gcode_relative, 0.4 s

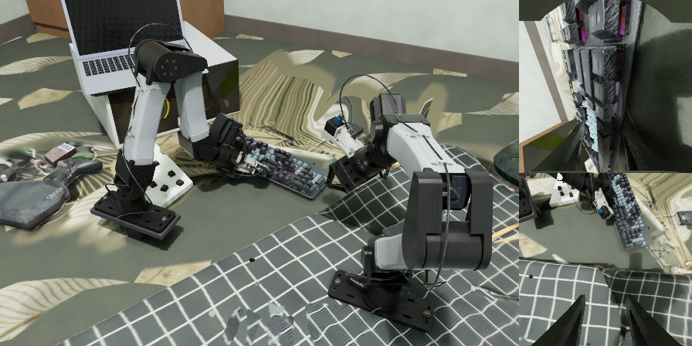R 174 -147 207, 25 56 -79, 91 -41 0, 55. L 349 174 32, 75 -13 -65, -64 12 -76, 51. Camera -584 -310 822, 71 33 -62, 42 -91 0

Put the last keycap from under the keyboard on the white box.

T1 G91 G1 X0.0 Y0.0 Z0.0 A0.0 B0.0 C0.0 S56.0
T2 G91 G1 X4.3 Y0.0 Z2.6 A0.3 B0.5 C0.5 S65.8
